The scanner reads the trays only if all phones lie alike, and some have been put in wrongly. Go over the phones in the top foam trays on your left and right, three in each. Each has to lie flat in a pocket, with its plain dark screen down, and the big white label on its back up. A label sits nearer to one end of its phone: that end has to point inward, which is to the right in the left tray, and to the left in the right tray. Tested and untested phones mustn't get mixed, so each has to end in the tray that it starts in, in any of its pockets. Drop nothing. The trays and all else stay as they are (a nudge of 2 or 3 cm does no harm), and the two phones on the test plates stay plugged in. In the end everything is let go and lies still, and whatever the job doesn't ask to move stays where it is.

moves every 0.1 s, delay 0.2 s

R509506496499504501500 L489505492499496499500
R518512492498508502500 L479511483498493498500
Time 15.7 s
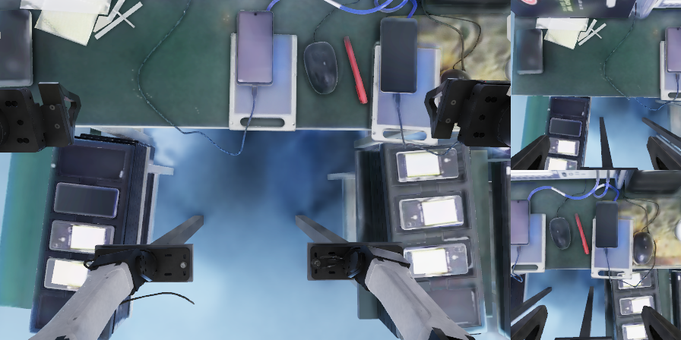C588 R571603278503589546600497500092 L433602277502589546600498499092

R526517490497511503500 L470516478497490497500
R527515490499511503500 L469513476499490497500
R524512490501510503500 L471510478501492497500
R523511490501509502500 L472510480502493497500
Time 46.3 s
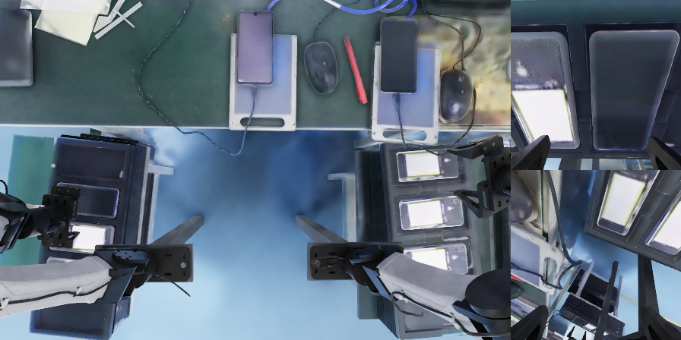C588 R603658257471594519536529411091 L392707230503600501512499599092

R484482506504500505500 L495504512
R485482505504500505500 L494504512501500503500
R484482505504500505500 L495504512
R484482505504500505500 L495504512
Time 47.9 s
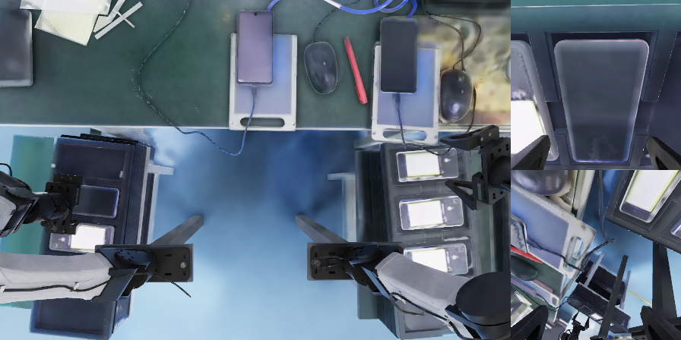C588 R596652261463590524535537414091 L391709236500600502512498599092

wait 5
L500506501
L499511502
L499514503
L498509503
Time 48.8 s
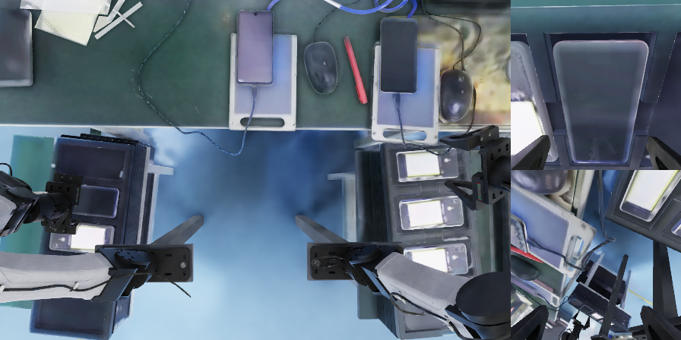C588 R596652261463590524535537414091 L392711237501600501512498599092

L497507502
L496506502
L497509501
L498509500
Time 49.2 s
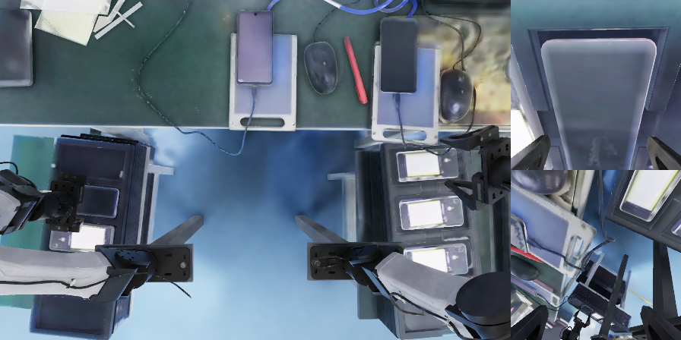C588 R596652261463590524535537414091 L392714237501600501512498599092

L498509500
L498506501
L498504501
L498501501
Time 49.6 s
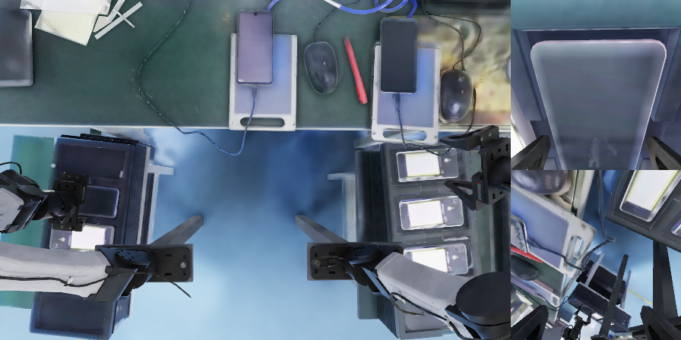C588 R596652261463590524535537414091 L392717237501600501512499599092

hold
hold
hold
hold
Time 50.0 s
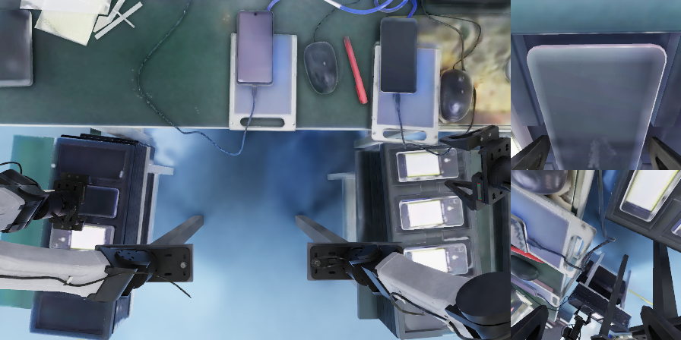C588 R596652261463590524535537414091 L391717237500600502512498599092

L500500499500500500475
L501500499500500500475
L501500499500500500486
L501500499500500500488
L501500499500500500488
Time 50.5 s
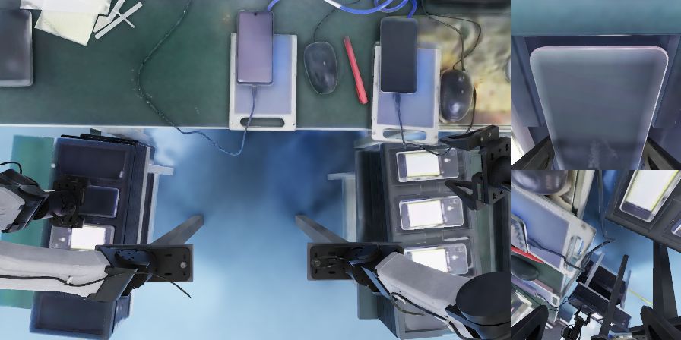C588 R596652261464590524535537414091 L391717237500600502512498599080

L501500499499500500488
R487499505502498503460 L501494499
R473498510505495506460 L501488499
R462497514507493508477 L501473500
R459494517509493510500 L502459501500499500490
R471491515509496507500 L502459501
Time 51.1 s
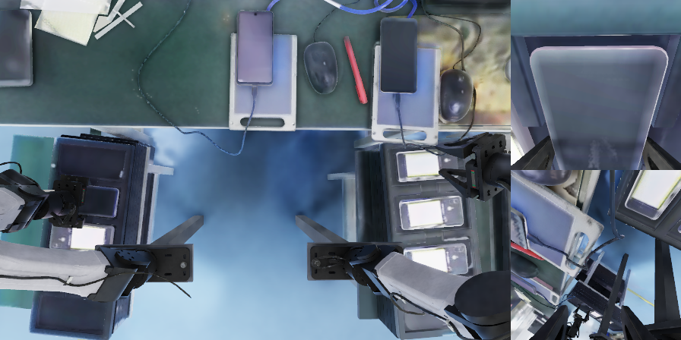C588 R590654263459588523539539417051 L391716237500600502512498599080

R471490515509497507500 L507457500
R468490515510497508500 L515458496497499495490
R471491512509497507500 L517465495497499494490
R469490512509496508500 L513459498498499496490
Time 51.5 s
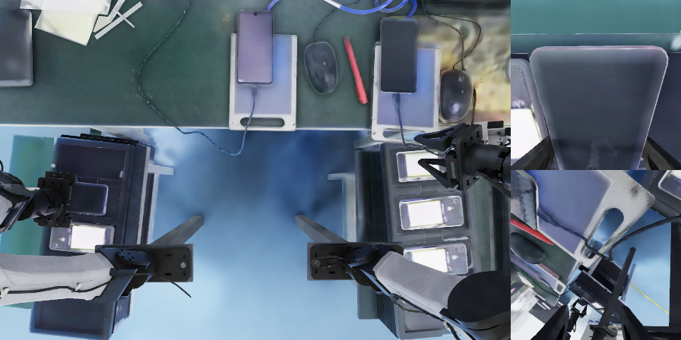C588 R580653267451584525541547422050 L389704239497600504511497599080

R468490513510496508500 L511456500498498496490
R472490511509497507500 L509460502498499497490
R469490510509497508500 L506456505
R466489510510497509500 L509454505
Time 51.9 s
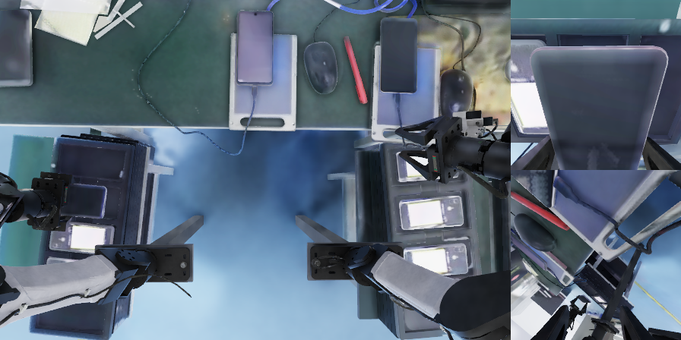C588 R571652270444579526543554428050 L391694240499600502510498599080

R470490508509497508500 L510460503499498497490
R468490507510496509500 L510456505499498498490
R467489507510496509500 L512454506499498498490
R471490505509497508500 L511459505498498498490
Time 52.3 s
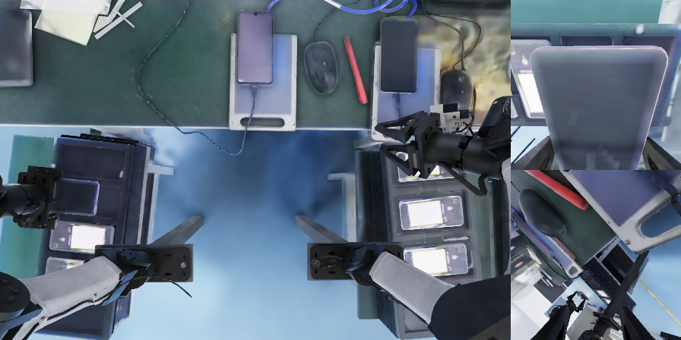C588 R562651272438574528542561433050 L392684242498600502510498599080

R468489505510496509500 L512456507
R467488505511496510500 L514454508499497498490
R471489504509497509500 L514460506499498498490
R469488502510496509500 L515457508
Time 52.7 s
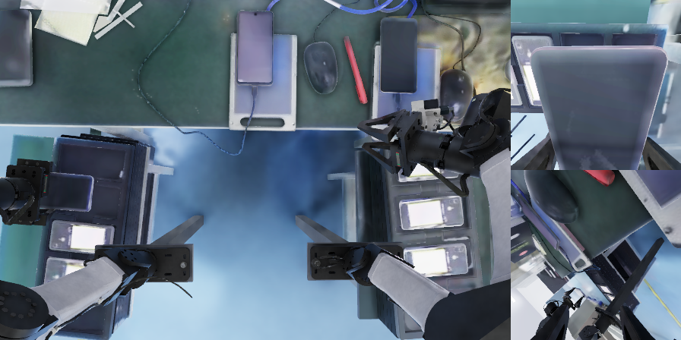C588 R552651273432568528542567439050 L394674246499600502510498600080

R467488502511496510500 L517455510499497498490
R471489501510497509500 L516461508499498498490
R470488501510496510500 L518459511
R468487501511496510500 L522459511499497499490
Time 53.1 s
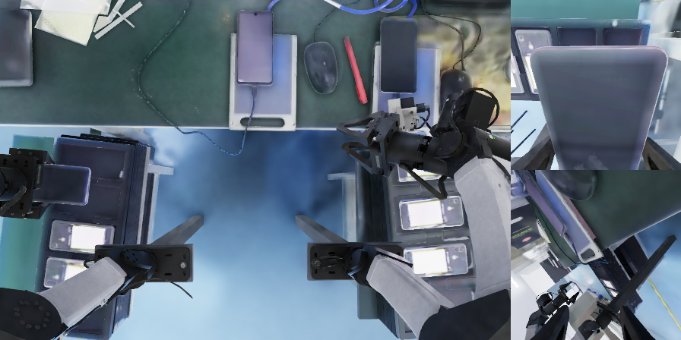C588 R541650271426562527541573446050 L397665251499600502510498600080

R472488501510496509500 L521463509499497499490
R469487500511496510500 L523462511500497500490
R466487501512496511500 L526462511500496499490
R473488501510496510500 L522468507499496499490
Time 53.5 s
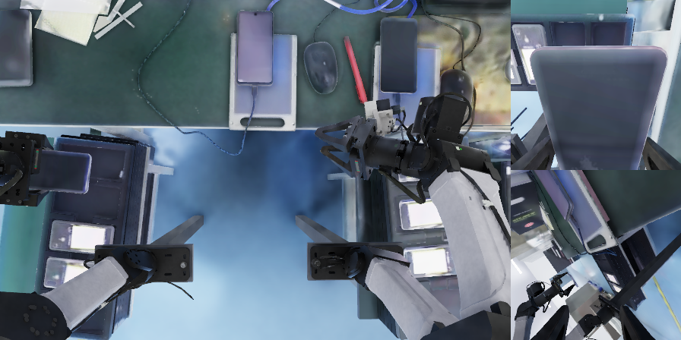C588 R533650270421556526539578451050 L402657256500600502509498600080

R470486504511496511500 L521470507500496500490
R467484507513495512500 L521472504499495499490
R458486505514493513500 L525472507499496499490
R455483507515493514500 L525471509500496500490
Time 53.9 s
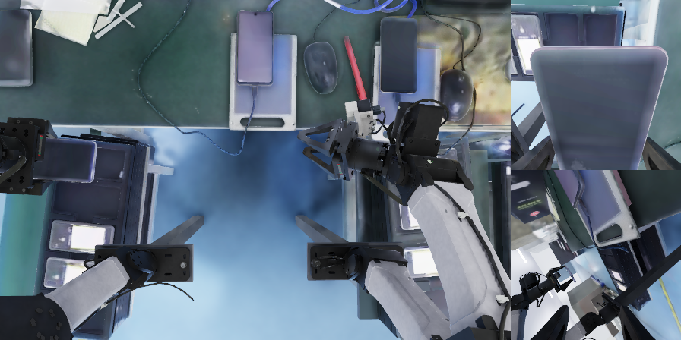C588 R522650268416549524536583457050 L408652261500600501508499600080

R456480513516494514500 L526474508500496500490
R456480516516494515500 L527477506499496499490
R456481517515494515500 L528478506499496499490
R456482516515494515500 L528480506499496499490
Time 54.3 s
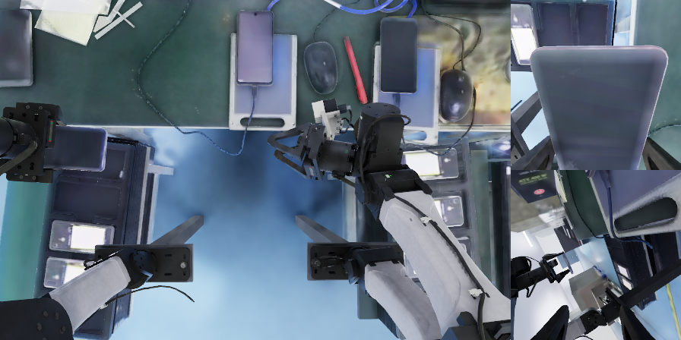C588 R506650268409537519530590468050 L416647267500600502507498600080

R456480516517494515500 L529482505499495499490
R456480516518494515500 L529484504498495499490
R456479516519495514500 L529485504498495499490
R455476519520495515500 L529486504498495499490
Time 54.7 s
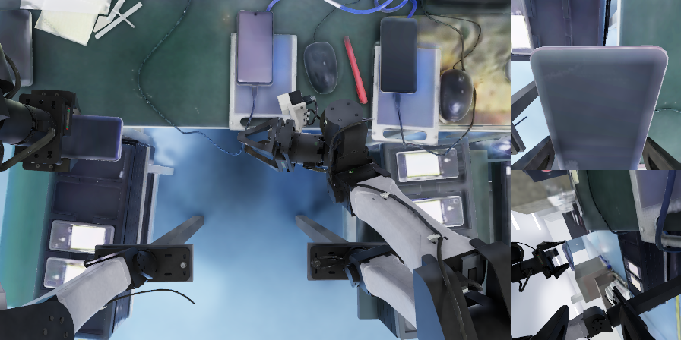C588 R494651269405528512524594475050 L424644271499600503507497600080

R468472521519498513500 L520489500497496499490
R471473520518499513500 L518491498497496499490
R474475517516500512500 L516491497497496499490
R471480515515499511500 L518491498498497499490
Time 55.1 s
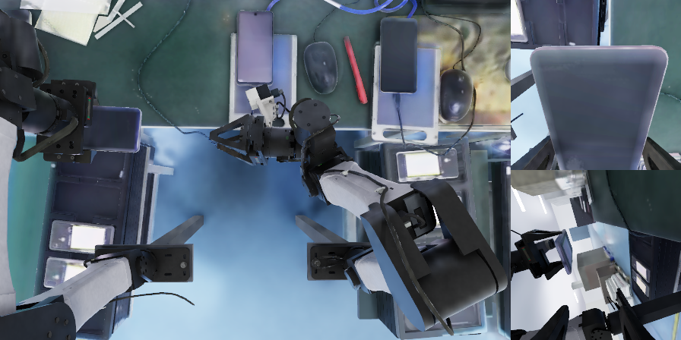C588 R483650271402518507517597484050 L432642274500600503505497600080

R480482513512500509500 L513491497498497500490
R484482513512501509500 L510491497498497500490
R485483513511501508500 L509491497498497500490
R484485512511500508500 L509491497
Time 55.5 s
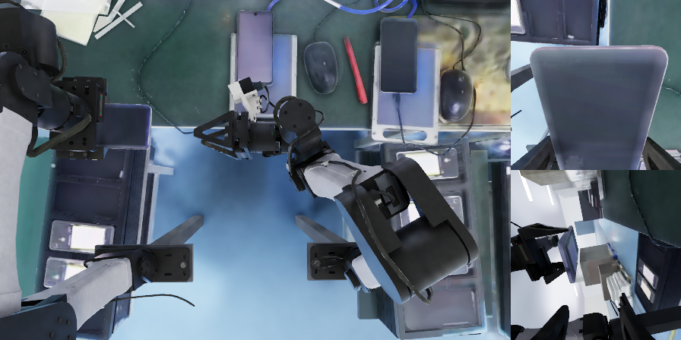C588 R476648272401513504512599490050 L436642275500600503503497600080

R485486511510500507500 L508492496
R488487511509501507500 L507492495
R488487510509501507500 L507492496
R488488510509501507500 L507491496
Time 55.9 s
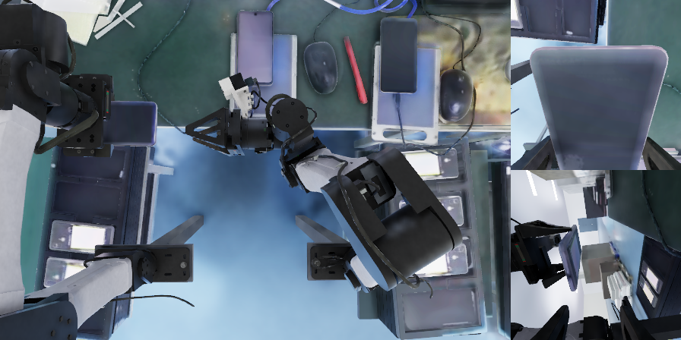C588 R472648273400509502509599494050 L439642276500600503502497600080

R488488510509501507500 L506491496
R492487510508502506500 L504492495
R495487509508502505500 L502492494
R497488509507503505500 L502492494
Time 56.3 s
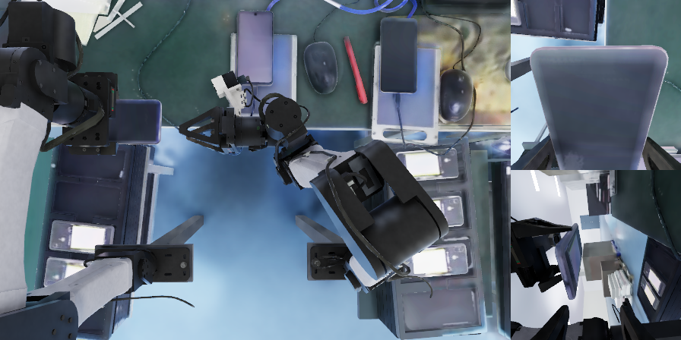C588 R469648273400507500507600496050 L440642277500600503502497600080

R497488509507503505500 L501492494
R497488509507503505500 L501492493
R497489509507503504500 L501493493
R497491508506502503500 L501496494
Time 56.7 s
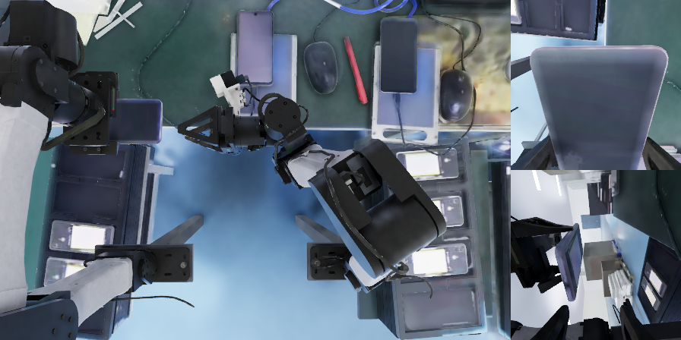C588 R469647273400506501506600497050 L441641277500600503501497600080

R498494505504502502500 L500497496
R499497503503501501500 L500497498
L499498500
hold
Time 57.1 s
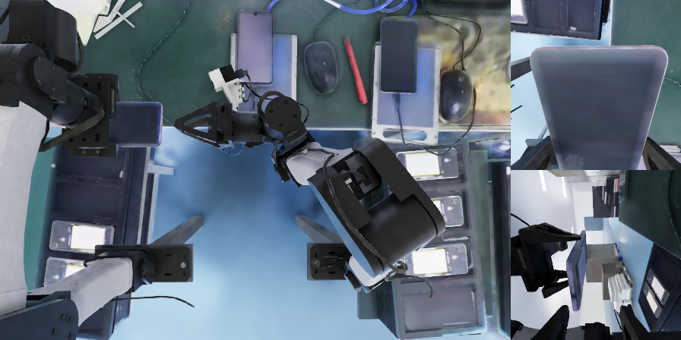C588 R468645275400503503503600501050 L441640275500600500501500600080

hold
hold
R496492501
R492482502
R482478501
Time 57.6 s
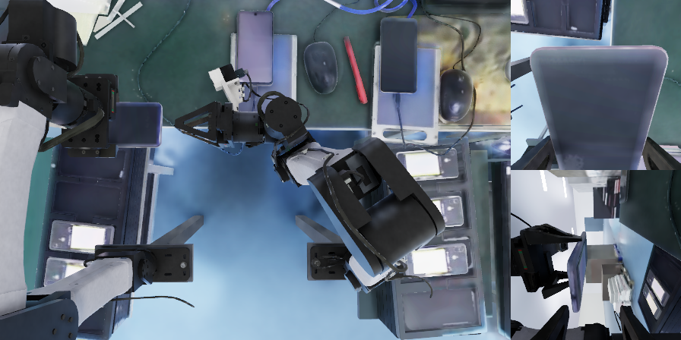C588 R468644275400503503503600502050 L441640275500600500501500600080

R474476500
R467480499
R465487499
R477494501498502499500
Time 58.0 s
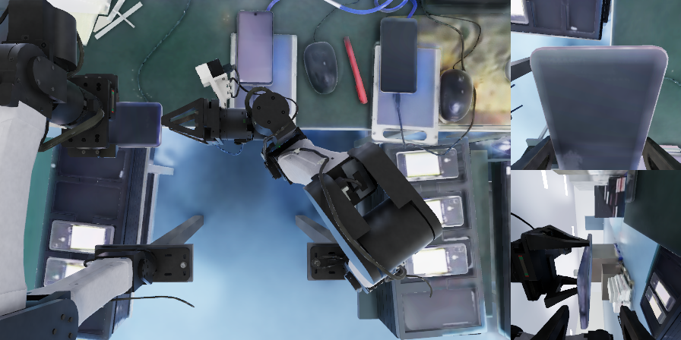C588 R460640276400502501502600504050 L441640275500600500501500600080

R486502503497502498500
R493510505495503496500
R495511505495502496500
R497509502495501496500
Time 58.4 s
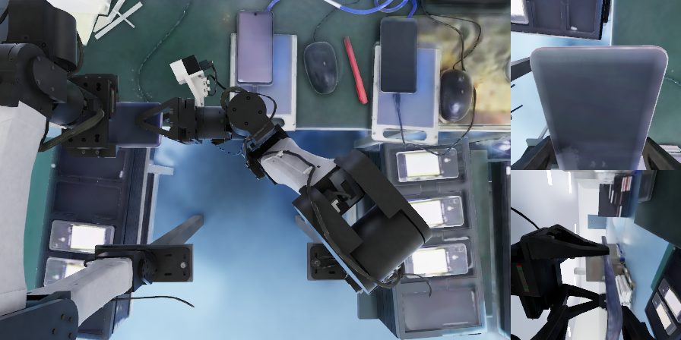C588 R454636276400500502500600507050 L441640275500600500501500600080

R498508501496500497460
R499508501496500497460
R499507501496500497469
R500502500497500498488
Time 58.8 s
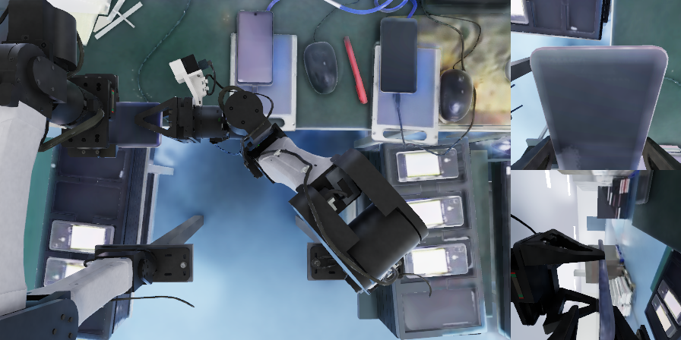C588 R453638276400502503502600504010 L441640275500600501501499600080

R500502500498500498492
R500502500498500498492
R500502500499500499492
L500501499499500500514
L500501499499500500514
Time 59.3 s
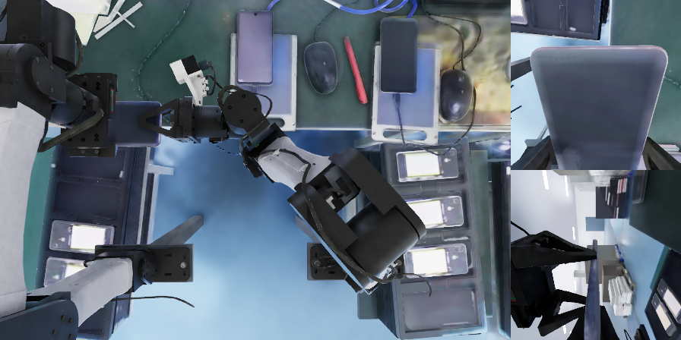C588 R453638276400502503502600504009 L441640275500600501501499600080

L500501499499500500511
R500494500
R500490500504500503492
R500489500504500504492
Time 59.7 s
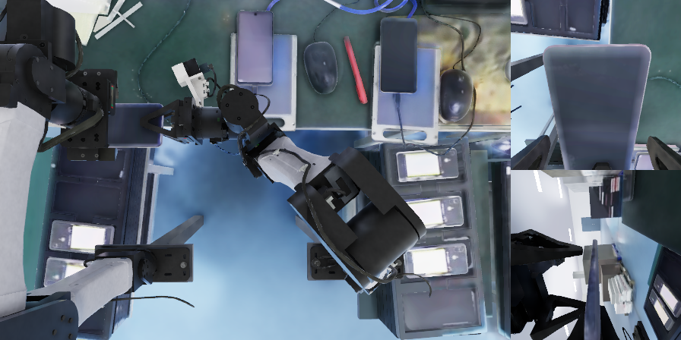C588 R453641276400507503507600499009 L441640275500600501501499600092

R500489500504500504492 L500492499
R500490500504500504492 L500486499
R500490500503500503492 L500482498
R500492500503500503492 L501486495
R500494500 L501493492496500499500
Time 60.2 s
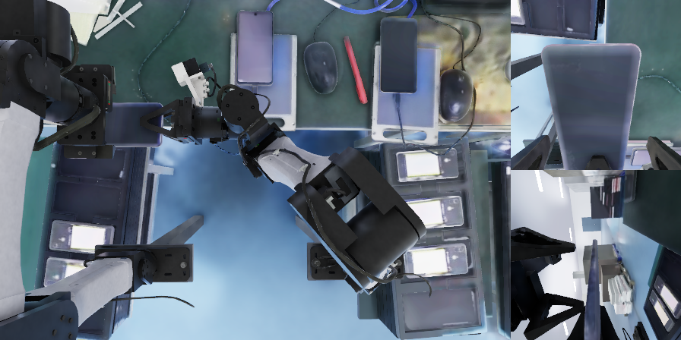C588 R453640276400505503505600500009 L441635277499600504501496600092

R500495499 L500496492495500499500
R500498499 L500496493495500499500
L501494495496500499500
L502495496496500499500
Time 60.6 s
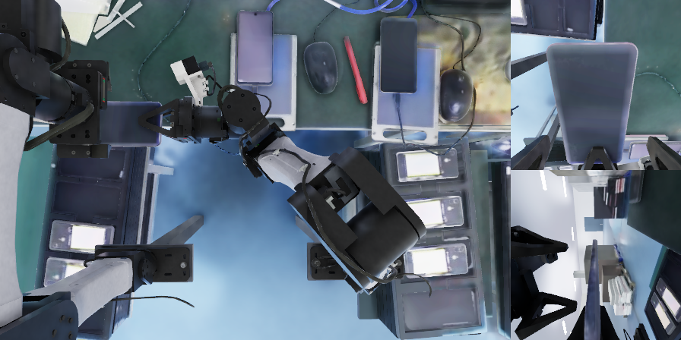C588 R453639276400503503503600503009 L441631276499600504501496600092

L502496495495500499500
L502498495495500499500
R501501500521500500492 L501502496495500499500
R501501500544500500492 L501506496495500499500
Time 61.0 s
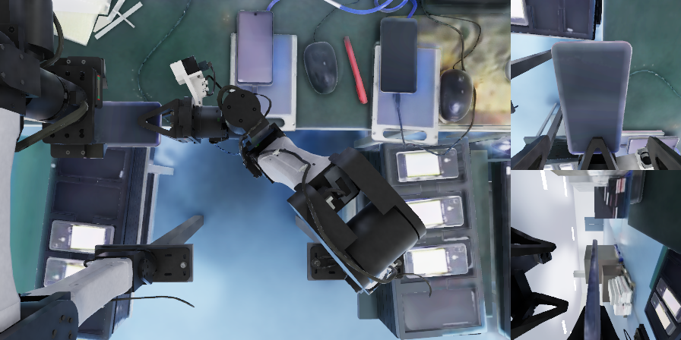C588 R453639276400503503503600503009 L441628276499600505501495600092

R501500500563500501492 L501507496495500499500
R501500500573500501492 L501507497495500499500
R501501500578500501492 L501507497495500499500
R501501500580500501492 L501506498495500499500
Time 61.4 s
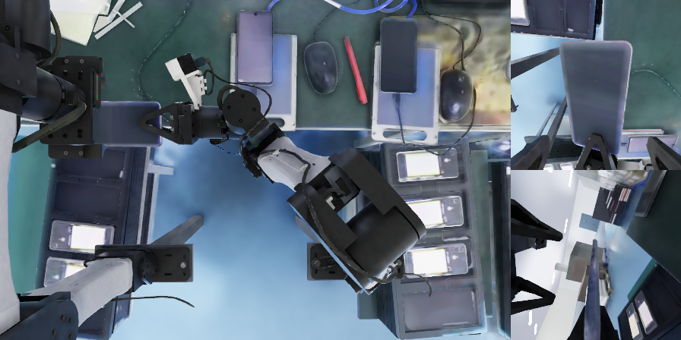C588 R453639276400502504504588548009 L441628276499600505501495600092

R501500499581500501492 L501505499496500499500
R501501499582500501492 L501503499
R501501499582500501492
R501501499582500502492
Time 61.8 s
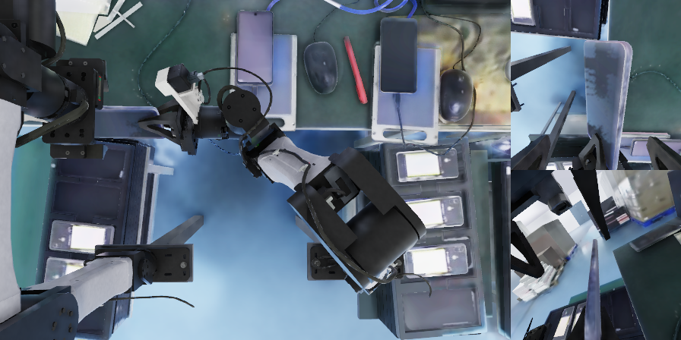C588 R453640276400501504504530595009 L441630275500600500501500600092

R501501499582500502492
R501501499582500501492
R501502499582500501492
R501503499582500501492
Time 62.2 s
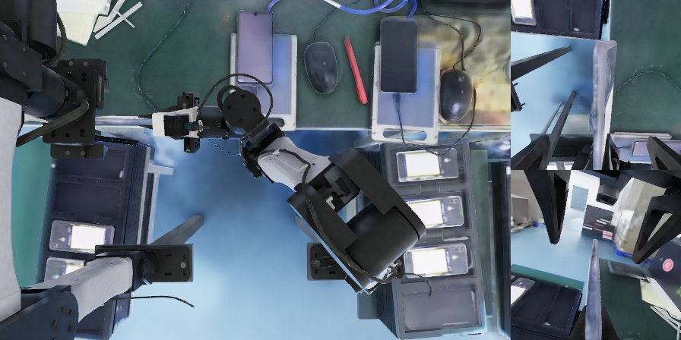C588 R453640276400499503503453588009 L441630275500600500501500600092

R501503499581500501492
R501503499581500501492
R501503499558500500492
R501503499536500500492
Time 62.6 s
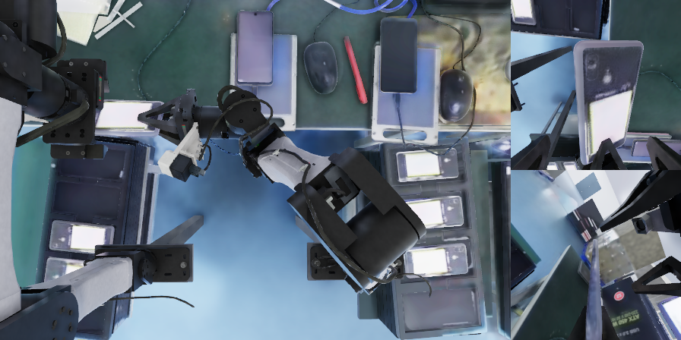C588 R453640277400498502502404528009 L441630275500600500501500600092

R501503499517499499492
R501503499508499499492
R501504499503499499492
R501504499
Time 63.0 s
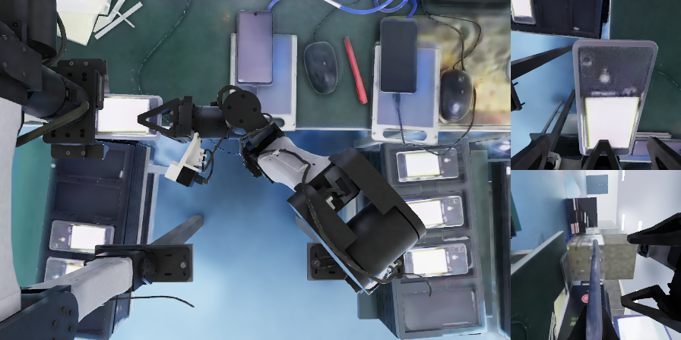C588 R453639277400499501501400498009 L441630275500600500501500600092

R501503499
R501503500
R501503500
R501503500
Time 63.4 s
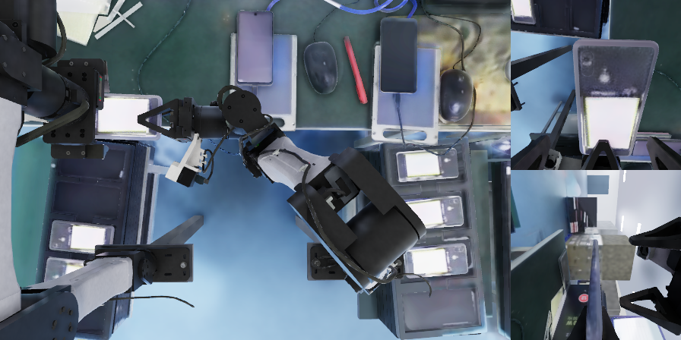C588 R453639277400499501501400496009 L441630275500600500501500600092

R500503500
R500503499
R500503499
R500503499 L499507506500502501500
R500503500 L498513510
R500503500 L498517514499503501500
R500503500 L498517514
R500502500 L498519512
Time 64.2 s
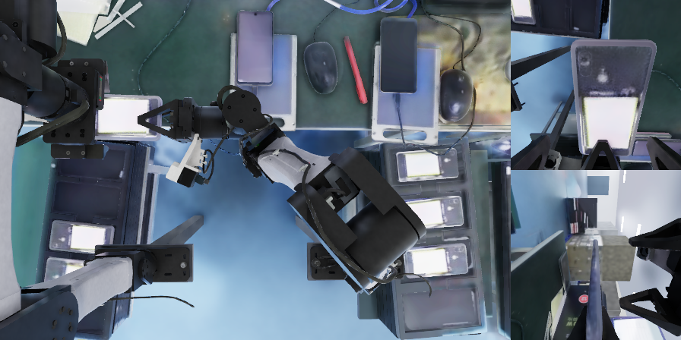C588 R453640276400499500501400496009 L441630276500600499502501600092

L498518510
L498519507
L498521505
L498520505
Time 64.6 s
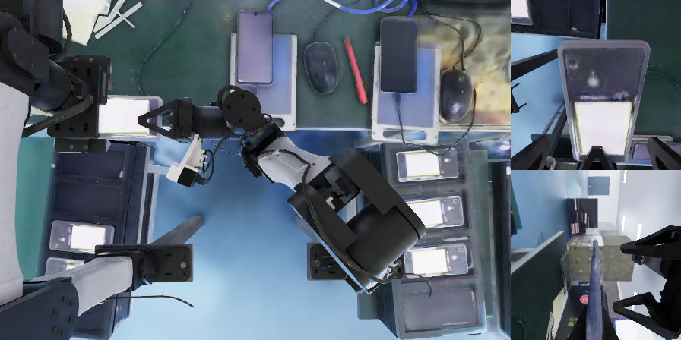C588 R453640276400499500501400497009 L441634277500600498503502600092

L498519506
L498518505
L499516505
L499513505
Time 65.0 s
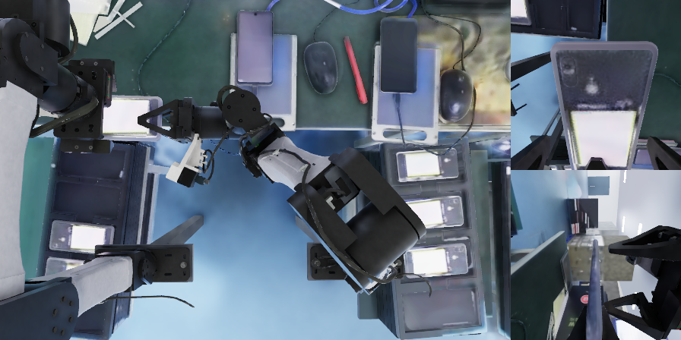C588 R453640276400499500501400497009 L441637277500600498503502600092

L499511505
L498510504
L498510503
L499510502
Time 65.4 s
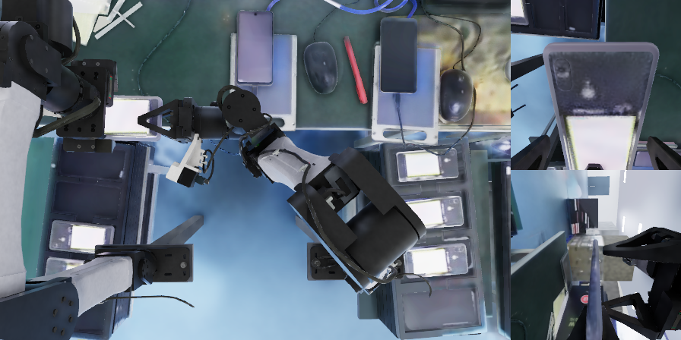C588 R453640276400499500501400497009 L441638278500600499503501600092

L499510502
L499507502
L498503503
L498502502
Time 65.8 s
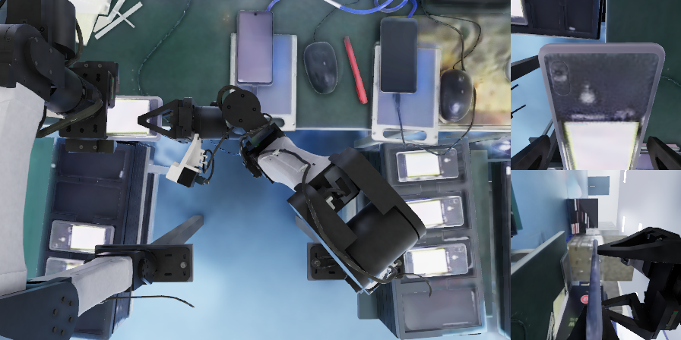C588 R453640276400499500501400497009 L441640278500600498503502600092

L499502500
hold
hold
L498500499
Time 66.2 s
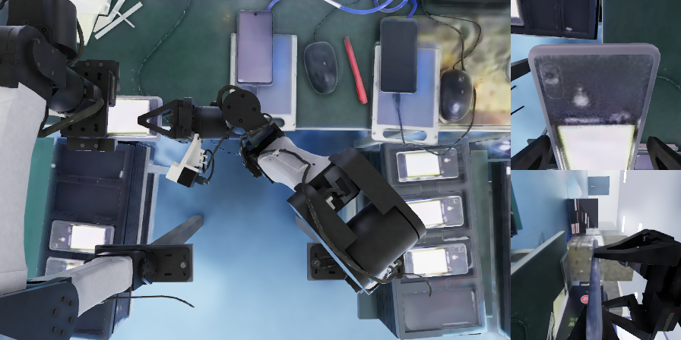C588 R453640276400499500501400497009 L441640279500600499504501600092

hold
hold
hold
hold
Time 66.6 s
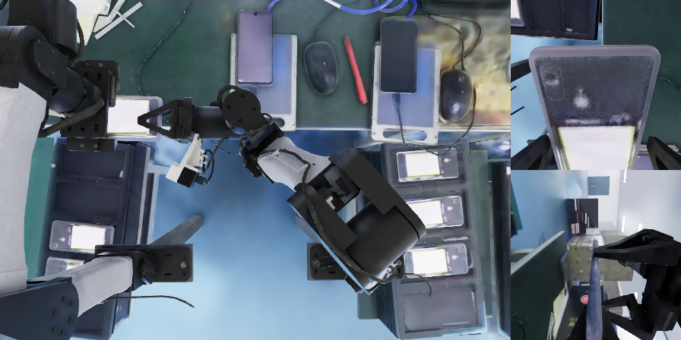C588 R453640276400499500501400497009 L441640279500600499504501600092

L500499499500500500475
L500500499500500500475
L500499500500500500486
L500499501501500500488
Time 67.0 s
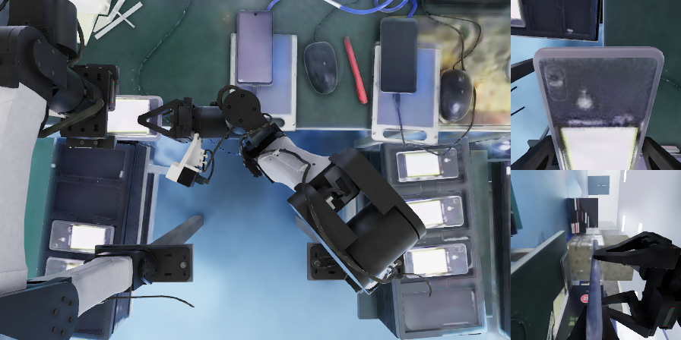C588 R453640277400499501501400497009 L441640278499600499504501600079

L500499501501500500488
L500499501501500500488
R500500499500500500532
R500500500500500500532
R500500500500500500523
hold
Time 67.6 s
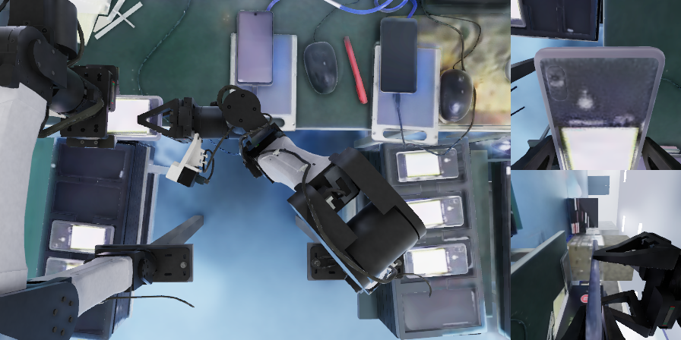C588 R453640276400499500501400497039 L441641278499600499504501600079

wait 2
R510501501 L487499494
R520501501 L474499487
R533501500 L465499483
R544499500 L464497482501502500490
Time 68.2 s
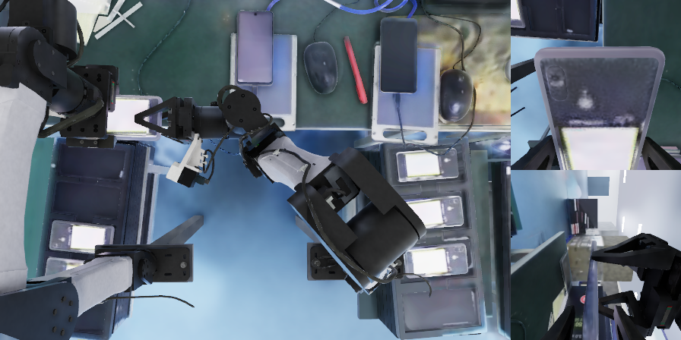C588 R454640276400499500501400497039 L438642277499600498504502600079

R541492498 L473496487502504500490
R526488496503499502500 L472498485502504500490
R511490494503498502500 L468500482501504500490
R504494493 L464501478502503500490
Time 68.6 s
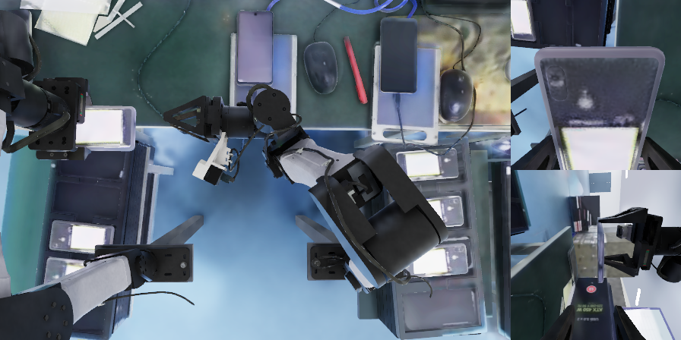C588 R466642278400500502500400499039 L427642273500600498503502600079

R503496494 L463502476502504500490
R503497495 L466504475502505500490
R503497495 L467505475502506501490
R502497496 L470508474502506501490
